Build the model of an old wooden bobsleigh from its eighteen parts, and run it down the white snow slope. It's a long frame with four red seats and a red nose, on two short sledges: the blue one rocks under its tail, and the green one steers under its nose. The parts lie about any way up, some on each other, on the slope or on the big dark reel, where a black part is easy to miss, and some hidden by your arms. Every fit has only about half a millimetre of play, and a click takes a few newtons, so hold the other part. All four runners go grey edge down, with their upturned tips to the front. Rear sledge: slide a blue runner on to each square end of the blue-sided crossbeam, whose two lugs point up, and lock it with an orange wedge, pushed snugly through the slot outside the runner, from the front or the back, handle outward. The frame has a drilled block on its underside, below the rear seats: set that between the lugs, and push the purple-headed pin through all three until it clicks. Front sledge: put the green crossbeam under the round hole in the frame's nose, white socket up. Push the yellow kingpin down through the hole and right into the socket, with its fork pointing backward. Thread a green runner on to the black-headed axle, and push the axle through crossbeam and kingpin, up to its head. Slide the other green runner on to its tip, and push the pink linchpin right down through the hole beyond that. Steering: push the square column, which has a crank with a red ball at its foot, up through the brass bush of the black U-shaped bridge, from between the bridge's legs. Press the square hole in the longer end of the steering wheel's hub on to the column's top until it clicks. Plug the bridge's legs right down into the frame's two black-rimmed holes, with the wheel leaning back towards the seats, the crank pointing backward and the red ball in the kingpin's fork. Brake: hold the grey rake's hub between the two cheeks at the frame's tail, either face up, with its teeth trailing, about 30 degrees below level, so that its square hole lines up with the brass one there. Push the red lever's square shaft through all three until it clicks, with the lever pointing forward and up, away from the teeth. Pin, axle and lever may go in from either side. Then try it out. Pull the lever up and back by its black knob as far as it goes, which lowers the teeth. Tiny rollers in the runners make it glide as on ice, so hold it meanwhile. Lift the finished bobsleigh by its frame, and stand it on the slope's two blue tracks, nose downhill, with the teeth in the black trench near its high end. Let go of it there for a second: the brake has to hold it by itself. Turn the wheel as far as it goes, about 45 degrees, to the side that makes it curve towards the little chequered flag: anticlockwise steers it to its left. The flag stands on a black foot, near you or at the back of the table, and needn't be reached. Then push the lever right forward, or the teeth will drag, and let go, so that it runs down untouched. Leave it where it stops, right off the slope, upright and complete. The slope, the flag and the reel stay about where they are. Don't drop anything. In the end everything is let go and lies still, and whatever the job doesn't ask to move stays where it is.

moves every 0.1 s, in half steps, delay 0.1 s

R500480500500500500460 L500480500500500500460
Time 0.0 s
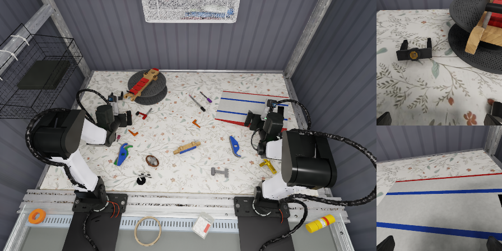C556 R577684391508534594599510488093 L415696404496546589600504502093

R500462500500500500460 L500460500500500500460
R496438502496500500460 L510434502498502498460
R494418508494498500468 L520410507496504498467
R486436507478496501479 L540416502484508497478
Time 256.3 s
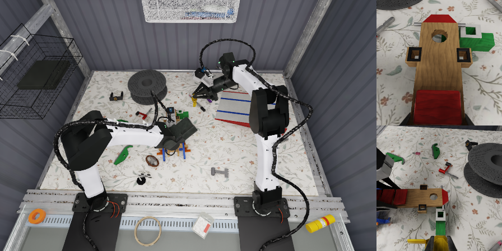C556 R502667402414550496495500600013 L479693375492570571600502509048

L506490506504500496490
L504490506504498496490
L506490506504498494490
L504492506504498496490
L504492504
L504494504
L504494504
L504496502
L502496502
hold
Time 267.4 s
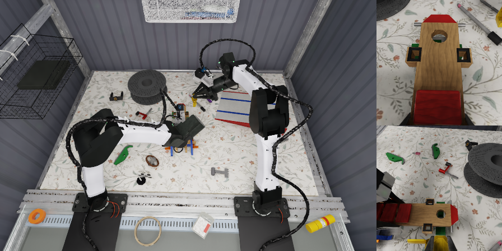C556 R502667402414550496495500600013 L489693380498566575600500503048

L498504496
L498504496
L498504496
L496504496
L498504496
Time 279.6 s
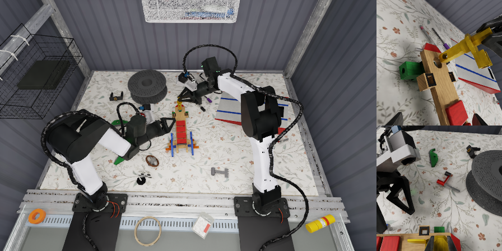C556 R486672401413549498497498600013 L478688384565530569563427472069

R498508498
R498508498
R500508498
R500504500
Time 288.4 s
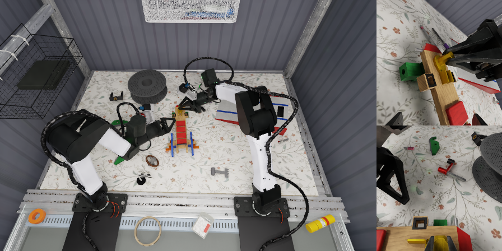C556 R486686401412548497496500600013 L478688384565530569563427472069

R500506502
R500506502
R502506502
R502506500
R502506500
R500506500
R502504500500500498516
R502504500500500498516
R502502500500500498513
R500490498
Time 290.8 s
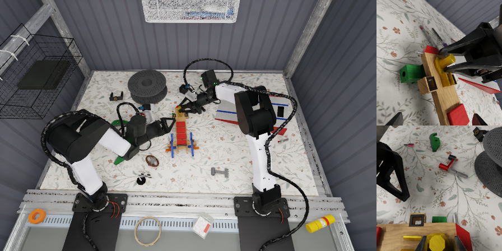C556 R486688401413549496496501600027 L478688384565530569563427472069

R496490504
R496490504
R510482506
R522476507
R544464506504498502500
R562458507 L500498502
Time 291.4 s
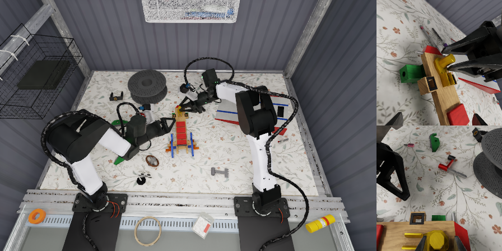C556 R488686401413550497496500600027 L478688384565530569563427472069

R552426506500498500500 L506458506
R532398501 L513420511498500502500
R520390497494504500500 L523390515492498506500
R520400495492512496500 L531388517483496513500
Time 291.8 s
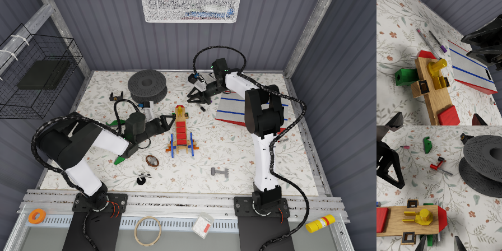C556 R496674406414551501499496600027 L478680385565529570562427471069

R534460502486524493500 L532458507463492528500
R543514522483536487500 L532526493448490540500
R558560535483546487500 L527580485442486549500
R562586545485552487500 L521596483444484553500
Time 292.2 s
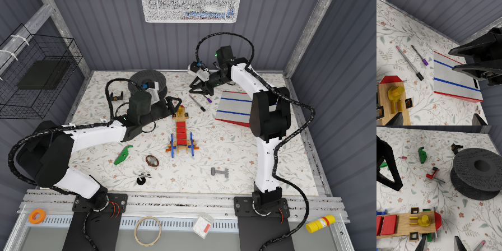C556 R499662406415552507505494600027 L485662389563533570565428475069

R562586547492556490500 L517596479450484554500
R560572553500558492500 L511586477456484554500
R562558553504558496500 L505572472462484554500
R565548555508560500500 L501564468468484555500
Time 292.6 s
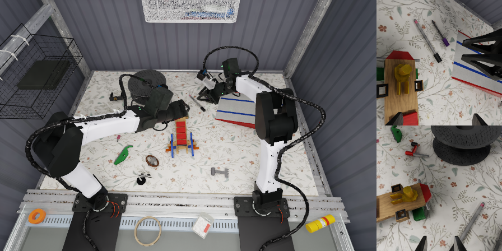C556 R509676409423561521529502596027 L492672387550561562580441493069

R568544549510560504500 L492556462473486557500
R570544543510560506500 L484550459475486557500
R570536541512560509500 L472538453479488559500
R570528541515560511500 L464528450481488561500
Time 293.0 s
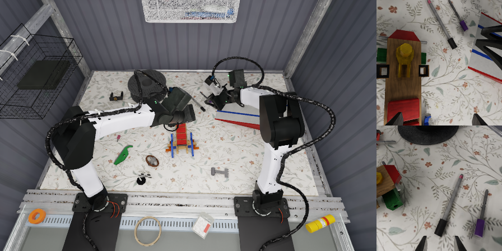C556 R520687412435563543556502583027 L496678382530578555593462503069

R564524541517556511500 L456520448485490559500
R556520542519550513500 L452518452489492557500
R540508538519538511500 L450520464490492546500
R522510537516526509500 L455532482494492536500
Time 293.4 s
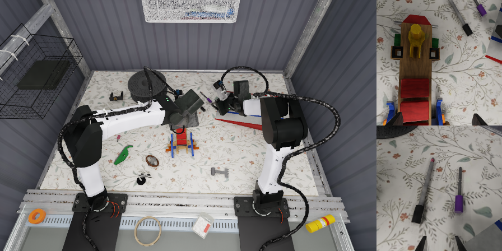C556 R528693414446560559574502567027 L495678376513585551598482506069

R510514536512518507500 L460538494495494528500
R503528530508514506500 L468540499497494524500
R499544522502512504500 L470540499497496522500
R501546518500510504500 L472542499495496522500
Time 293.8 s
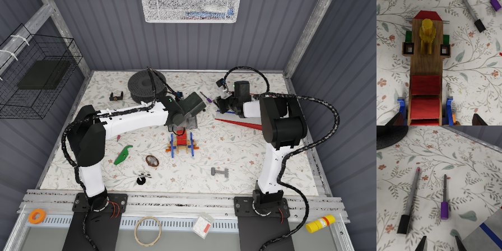C556 R530692418449555566579499561027 L493680375506586550599489507069

R499540516502508504500 L474542499495496520500
R495534516502506504500 L476542499497498518500
R493534516502504504500 L476540499497498516500
R491532514 L476538499497498514500
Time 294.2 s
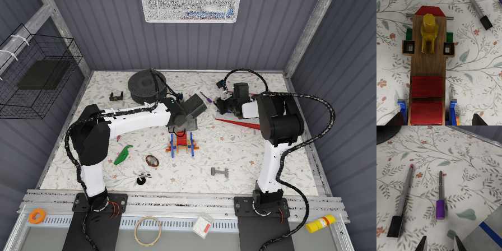C556 R531696419451555567581500559027 L492683375503587550599492508069

R491526512 L478532501497498514500
R491518512504502502500 L478530501497498514500
R491514514506502502500 L478528499497498514500
R493514512504502502500 L476528499497498516500
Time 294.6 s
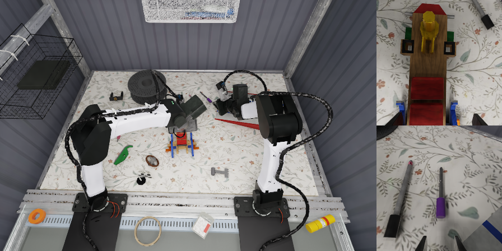C556 R531697419451556567581501559027 L492684375504587550599491508069

R493514512504502502500 L476528497497498516500
R494512510 L476526497497498516500
R496504510 L476524497497498514500
R498496508 L480514497497498512500
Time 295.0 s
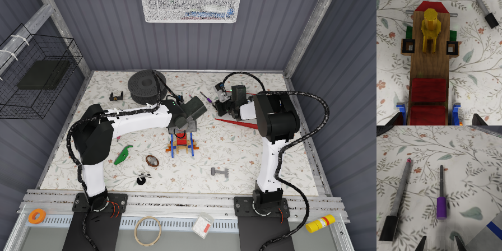C556 R530700420451556567581501558027 L491686375501587550599494508069

R500492506 L486506497498500508500
R500496502 L492502498
hold
hold
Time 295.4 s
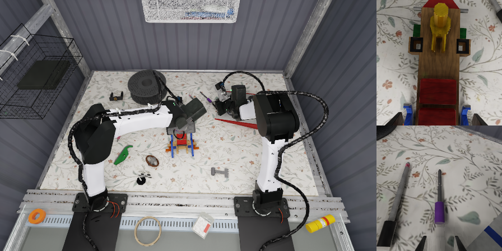C556 R530699421451554569582500558027 L489687375497587549600498509069

hold
hold
R494508504498500500506 L500508500
R489512513498500500506 L500516502500502500500
R487516515 L500522506
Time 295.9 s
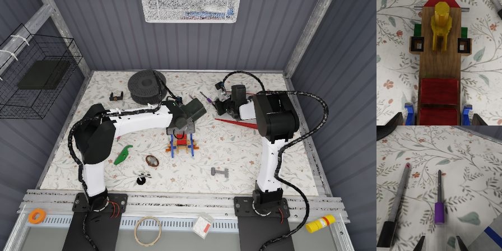C556 R529699422451554569582500558031 L489688375497587549600499508069

R487518513 L507520514
R494514506 L511514514
R494512508 L511512514504502494500
R494510510 L511512512504502494500
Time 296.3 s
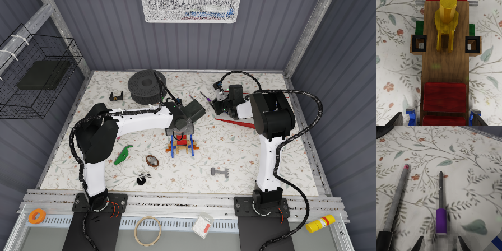C556 R527701424451554568581500558033 L488691376495588548600501508069

R494510510 L511512512
R492510510 L513510513502500494500
R492510510 L513512513
R494508508 L511512512
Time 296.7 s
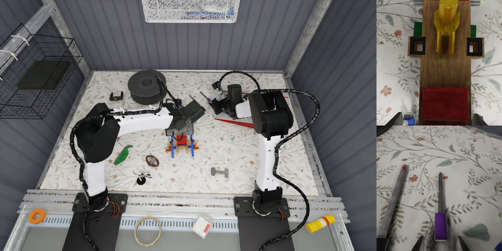C556 R527702425451555568581501558033 L488692376496587549600500508069

R496508504 L512506507
R498504502 L512502505502502494500
R500504502 L512502503
L512502503
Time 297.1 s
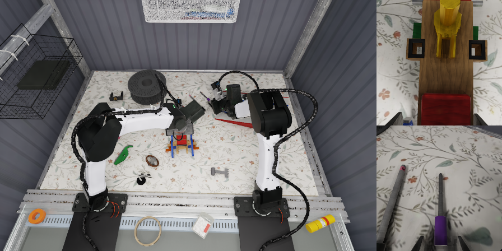C556 R526703426451555568582501558033 L487694377496587549600501508069

L512502503
L510502502
L508502502
L506504500
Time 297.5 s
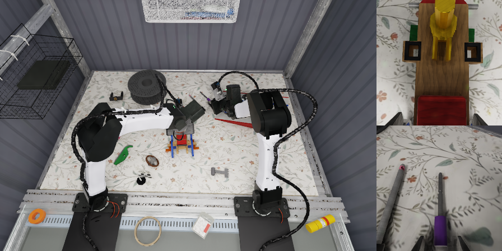C556 R526704426451555568582501558033 L488694378497587550600499508069

L504504498
L502502498
hold
hold
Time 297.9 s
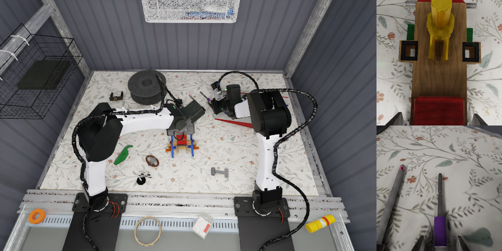C556 R526704426451554568582500558033 L489694378498587549600498507069

hold
hold
R500500500500500500467 L500500498500500500460
R500500500500500500467 L500498500500500500460
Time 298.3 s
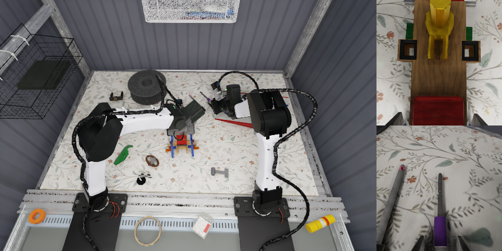C556 R526704426451554568582500558023 L489694378498587549600498507060

R500500500500500500488 L500498500500500500460
R498500500500500500489 L498498500500500500460
R500500500500500500489 L498498500500500502460
R500500500500500500489 L498498500500500502460
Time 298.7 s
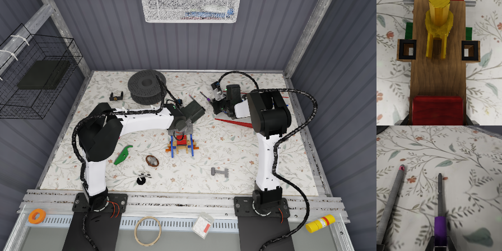C556 R526704426451554568582500558012 L489694378498587549600498507048

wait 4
R500484500
R500470500
R512456491506496498490
R521442483510490494490
R533428468520480489490
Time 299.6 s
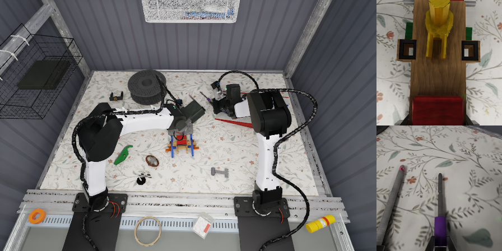C556 R526703426451555568581500558012 L489694378498587549600498507048

R538424452525470485490
R543434440529464481490
R539444434531460479490
R527456425531456477490
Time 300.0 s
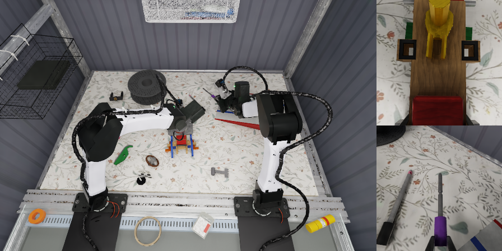C556 R531694423448550569576490564012 L489694378498587549600499507048

R518464421533454476490
R510474413531452477490
R508482410531452477490
R502492402529450479490
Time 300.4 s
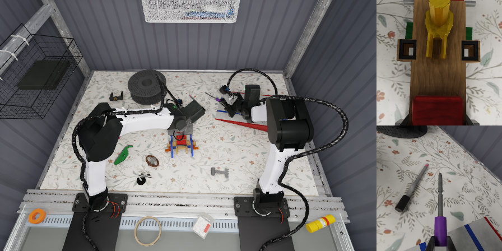C556 R535689412440546565559470575012 L489694378498587549600499507048

R497500398527450479490
R491510390525450481490
R487516386525448483490
R488512412518460489490
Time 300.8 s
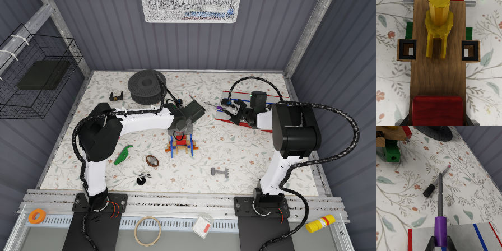C556 R536689400431544558538454580012 L489694378497587549600499507048

R488512412516462491490
R486514405518460493490
R488514408512466495490
R484514403514464497490
